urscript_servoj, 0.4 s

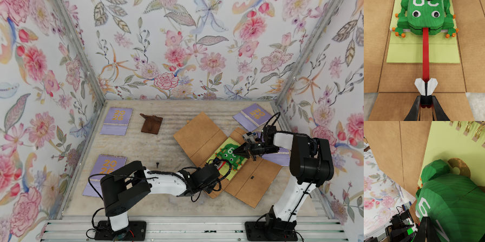R joints -9 110 61 -37 -58 11, 343 -212 57, 16 83 -53, -21 -50 -84, 0. L joints -66 102 52 1 -14 -18, 213 -76 52, 48 -49 -73, -69 -72 3, 13. Camera -136 65 878, 64 -1 -77, 0 -100 1
servoj([-0.1487, 1.9207, 1.0609, -0.6509, -1.0036, 0.1890]) # right
rq_move(255) # right
servoj([-1.1441, 1.7743, 0.9089, 0.0143, -0.2393, -0.3111]) # left
rq_move(219) # left

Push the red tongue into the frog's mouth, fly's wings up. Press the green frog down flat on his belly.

servoj([-0.1586, 1.9406, 1.0446, -0.6545, -0.8906, 0.1946]) # right
servoj([-1.1337, 1.8078, 0.9478, 0.0346, -0.2400, -0.2814]) # left
rq_move(255) # left
